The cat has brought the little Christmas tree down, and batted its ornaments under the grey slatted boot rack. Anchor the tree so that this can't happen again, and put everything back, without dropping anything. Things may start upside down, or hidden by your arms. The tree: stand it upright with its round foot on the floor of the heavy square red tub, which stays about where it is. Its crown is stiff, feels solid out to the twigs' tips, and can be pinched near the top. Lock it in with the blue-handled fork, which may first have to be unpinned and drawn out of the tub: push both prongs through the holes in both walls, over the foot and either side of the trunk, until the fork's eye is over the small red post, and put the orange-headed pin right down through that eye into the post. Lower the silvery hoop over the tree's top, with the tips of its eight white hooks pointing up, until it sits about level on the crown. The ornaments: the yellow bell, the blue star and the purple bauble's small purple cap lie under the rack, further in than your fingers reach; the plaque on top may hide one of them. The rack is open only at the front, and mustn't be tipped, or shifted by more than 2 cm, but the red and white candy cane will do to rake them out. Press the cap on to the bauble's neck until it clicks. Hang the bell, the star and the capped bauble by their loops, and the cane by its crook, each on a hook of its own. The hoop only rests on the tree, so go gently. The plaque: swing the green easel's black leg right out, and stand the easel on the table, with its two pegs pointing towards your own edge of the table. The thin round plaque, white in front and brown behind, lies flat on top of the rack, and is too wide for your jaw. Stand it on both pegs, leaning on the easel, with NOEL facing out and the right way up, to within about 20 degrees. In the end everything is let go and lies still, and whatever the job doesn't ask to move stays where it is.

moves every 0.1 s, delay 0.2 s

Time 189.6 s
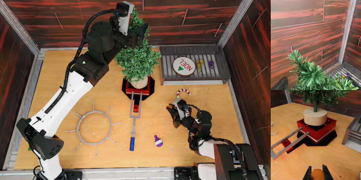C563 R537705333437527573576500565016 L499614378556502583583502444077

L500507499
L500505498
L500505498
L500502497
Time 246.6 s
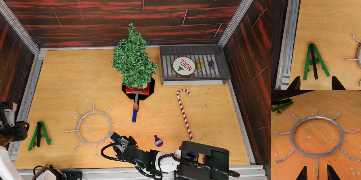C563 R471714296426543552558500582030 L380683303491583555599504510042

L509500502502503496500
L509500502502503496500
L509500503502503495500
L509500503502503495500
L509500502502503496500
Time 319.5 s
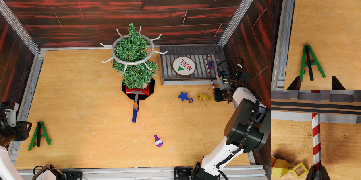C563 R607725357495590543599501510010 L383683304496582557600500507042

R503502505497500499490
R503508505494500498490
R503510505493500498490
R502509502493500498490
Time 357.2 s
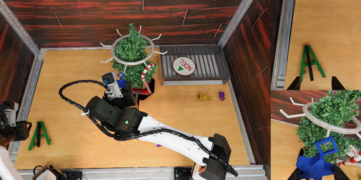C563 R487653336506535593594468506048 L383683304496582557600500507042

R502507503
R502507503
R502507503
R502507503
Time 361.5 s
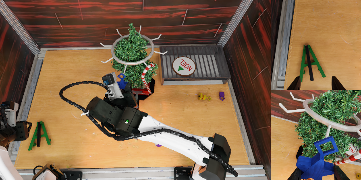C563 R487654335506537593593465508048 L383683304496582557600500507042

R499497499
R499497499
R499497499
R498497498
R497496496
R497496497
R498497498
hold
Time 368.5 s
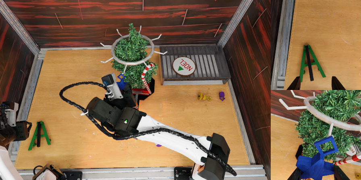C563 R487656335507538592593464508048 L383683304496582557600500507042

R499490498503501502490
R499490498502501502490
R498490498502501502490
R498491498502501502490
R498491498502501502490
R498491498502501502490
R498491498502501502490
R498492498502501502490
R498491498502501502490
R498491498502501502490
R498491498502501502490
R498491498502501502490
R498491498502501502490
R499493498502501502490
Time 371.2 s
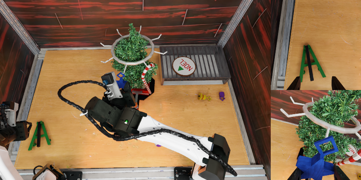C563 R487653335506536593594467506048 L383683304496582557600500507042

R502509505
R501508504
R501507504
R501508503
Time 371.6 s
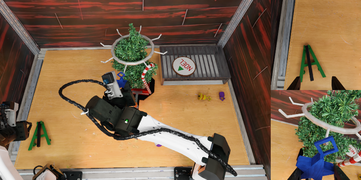C563 R487653336507535593594467506048 L383683304496582557600500507042

R501508503
R501508503
R501507503
R501507503
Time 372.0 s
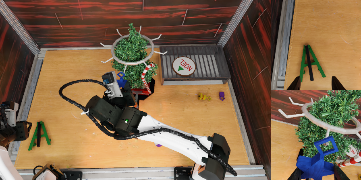C563 R487653336507535593594467506048 L383683304496582557600500507042

R501507503
R501507503
R501507503
R500506502
R499504500
R498502500
R498502500
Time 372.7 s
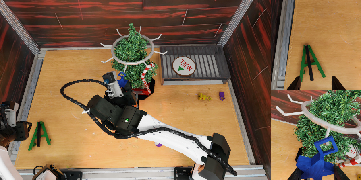C563 R487654337507535593594466506048 L383683304496582557600500507042

R499502499
R499502499
R499502499
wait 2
R498499496
R498497493
R498496492
R499495492
R498494494
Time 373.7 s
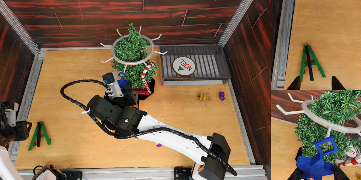C563 R487655337507536593593465506048 L383683304496582557600500507042

R499492495
R499492497
R499491497
R498491498502501503490
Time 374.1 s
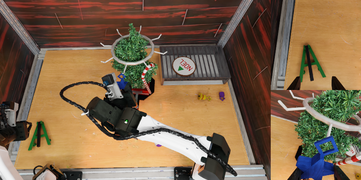C563 R487656335507537593593464507048 L383683304496582557600500507042

R498491498502501503490
R498491498502501503490
R498491498502501503490
R498491498502501502490
R499492498
R501495499
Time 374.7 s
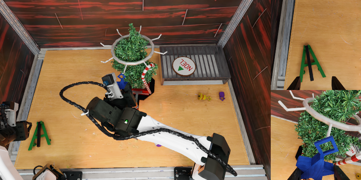C563 R487655335507537593593465507048 L383683304496582557600500507042

R502498499
R502498500
R501498500
R501498500
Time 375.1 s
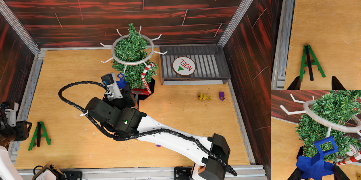C563 R487654335507536593594466507048 L383683304496582557600500507042

R501498500
R501498500
R501498500
R501498500
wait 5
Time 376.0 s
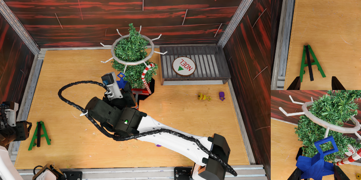C563 R487653335507536593594466506048 L383683304496582557600500507042

hold
R499500501
R499498501
R499497502
R499498502
R499501502
R500504502
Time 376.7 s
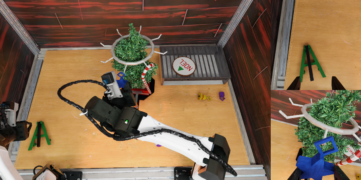C563 R487651335507535593594466506048 L383683304496582557600500507042

R500505502
R499505502
R500505502
R500505502
R499505502
R500505502
R499505502
R499505502
R499505502
R499505502
R500505502
R499505502
R499505501
R499505501
R500504501
R500504502
R500504501
R500504501
R499504501
R500504501
R500504501
R500504502
R500504502
R500505502
R499505502
R500506504
R500507506499499499490
R500508506
R501510507
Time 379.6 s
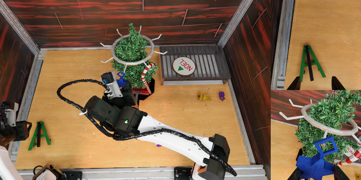C563 R487651335507535593594467505048 L383683304496582557600500507042

R501512506
R500512505498498499490
R499510504498497499490
R499509503498497500490
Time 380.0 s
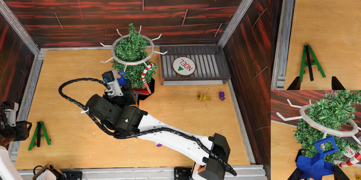C563 R488652337508534594594466505048 L383683304496582557600500507042

R499508502
R500507502
R500505502
R501505501
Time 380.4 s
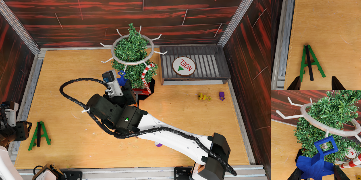C563 R487653337507535594594466505048 L383683304496582557600500507042

R501505501
R501505501
R501505501
R501505501
R501505500
R501503500
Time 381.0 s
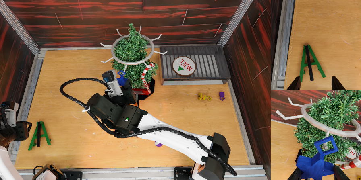C563 R487653338507535593594466506048 L383683304496582557600500507042

hold
R500497499
R501497499
R501497499
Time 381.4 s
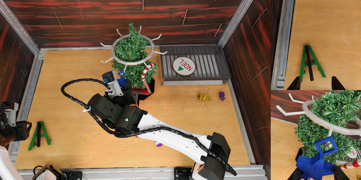C563 R487655338506536593593465507048 L383683304496582557600500507042

R501497499
R501497499
R501497499
R501497499
R501497499
R501498500
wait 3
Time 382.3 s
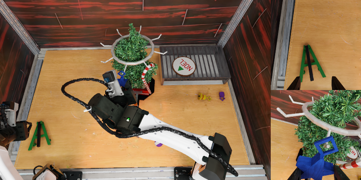C563 R487654338505536593594466507048 L383683304496582557600500507042

hold
R501502501
R501502501
R501503502
R501503502500501500490
R501503502
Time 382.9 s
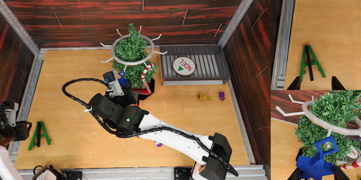C563 R487655338506536593594466508048 L383683304496582557600500507042

R501502502
R501503502
R501502502
hold
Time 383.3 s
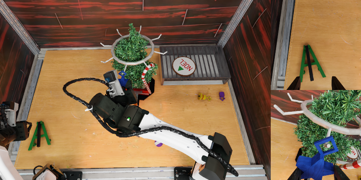C563 R488656338506536593594466507048 L383683304496582557600500507042

hold
hold
hold
R500501500
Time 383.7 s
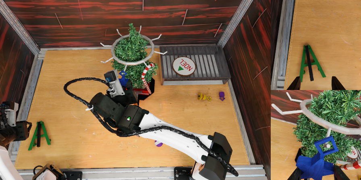C563 R488656339506536593594466507048 L383683304496582557600500507042

R500502499
R500504500
R500505500
R500505500
R500504501
R500502501
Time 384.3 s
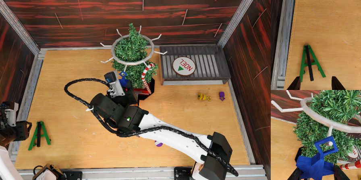C563 R488657339507536593594466507048 L383683304496582557600500507042

hold
hold
hold
hold
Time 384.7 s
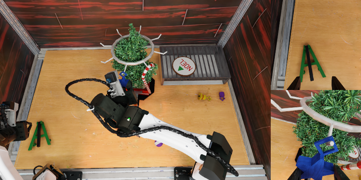C563 R488658339507536593594466506048 L383683304496582557600500507042

hold
R500501499500500500530
R500501499500500500530
R500501499500500500526
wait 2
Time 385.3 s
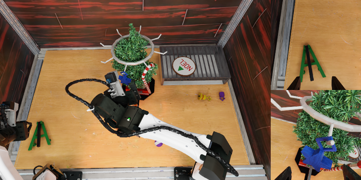C563 R488658339507536593594466507077 L383683304496582557600500507042

hold
hold
hold
hold
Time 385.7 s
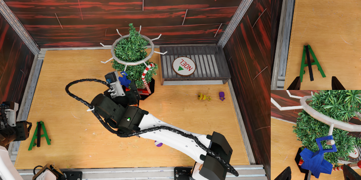C563 R488658339507536593594466507077 L383683304496582557600500507042

R500498495
R499496489
R499491476
R498487464
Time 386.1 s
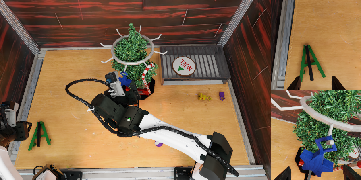C563 R488658339506536593594466507077 L383683304496582557600500507042

R509487460500504502500
R523489463499509505500
R549501470497516509500
R566512475495521512500
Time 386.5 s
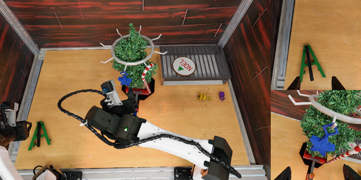C563 R486657328504538592594467510077 L383683304496582557600500507042

R577521476493524514500
R580528476492525514500
R578531476491525514500
R577533476490525515500
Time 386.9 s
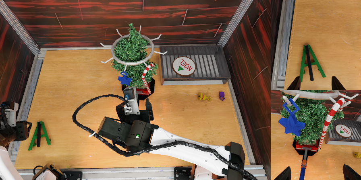C563 R507661319515546588598482493077 L383683304496582557600500507042

R575533479489525516500
R572533482489525517500
R565534494488527518496
R558537504486527519500
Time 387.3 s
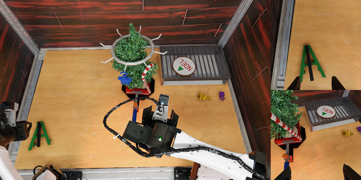C563 R528669314525556579596497472077 L383683304496582557600500507042

R548539518485528521492
R540541527485526523494
R533542534485524524492
R529543537485523525495
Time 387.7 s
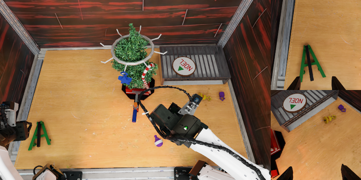C563 R551679316536570561579512440070 L383683304496582557600500507042

R528544539485522526493
R528541540486522527495
R527535543489523528492
R527533544490523529494
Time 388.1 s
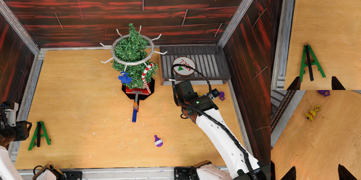C563 R566693325534587536550516415061 L383683304496582557600500507042

R527533540490524528500
R527534537490524527500
R523530530490523525500
R519527525490521523500
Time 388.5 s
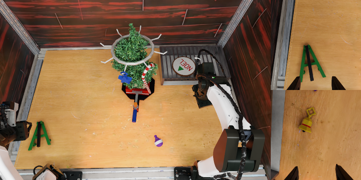C563 R579704339518596519519516403055 L383683304496582557600500507042

R513523516490518520500
R510521511489515517500
R505518504490512514500
R503516501490510512500
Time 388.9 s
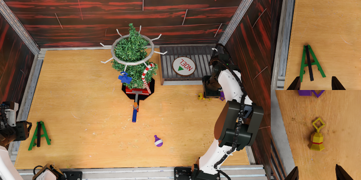C563 R588712351501599512493512401055 L383683304496582557600500507042

R500512496491507509500
R498510495492505507500
R497509493492504506500
R497508492493503505500
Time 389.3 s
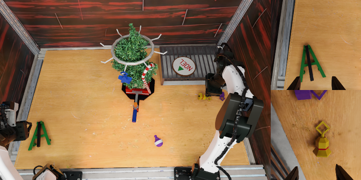C563 R590714353495599510486509401055 L383683304496582557600500507042

R498509492493502504500
R498509492493502503500
R497509492493502503500
R497509492493502503500
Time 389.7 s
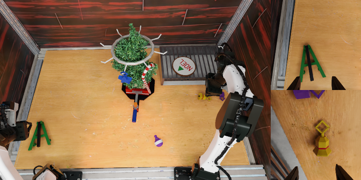C563 R590714353493599509484508402055 L383683304496582557600500507042

R498509492493502503500
R498509492493502503500
R498509492493501503500
R498509493494501503500
R498509493494501503500
R498509493494501503500
R498509493494501503500
R498509493493501503500
R498507493494501503500
R499504495496501502500
R499501496497501501500
R499501497
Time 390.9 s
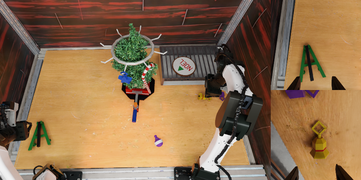C563 R589716352491599505484504401055 L383683304496582557600500507042

R499501497
R499501498
R499501498
R499501498
R499501498
R499501498
R499501498
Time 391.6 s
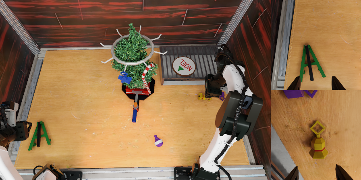C563 R589716352491599505483503401055 L383683304496582557600500507042

R499502498
R499501498
hold
hold
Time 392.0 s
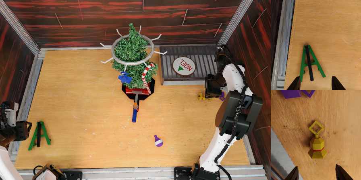C563 R589716351490599503483501402055 L383683304496582557600500507042

hold
R500503500
R500506500
R501512500
R501519500
R501525499500499500506
R501528499500499500506
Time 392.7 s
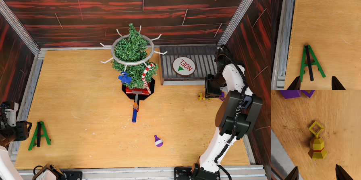C563 R589717352490599503483502402055 L383683304496582557600500507042

R501526500
R502523501
R502520502502498499500
R502518502
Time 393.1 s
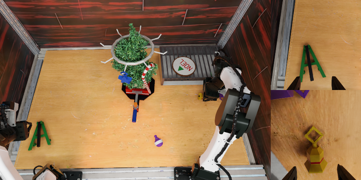C563 R589725351490599502483500402060 L383683304496582557600500507042

R502515501
R502513500
R502510499
R501509498
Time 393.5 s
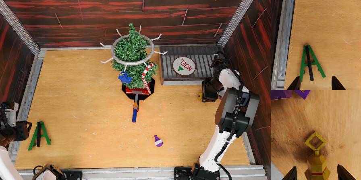C563 R589728352490599503483502402060 L383683304496582557600500507042

R501508497
R501507497
R501506497
R501506497
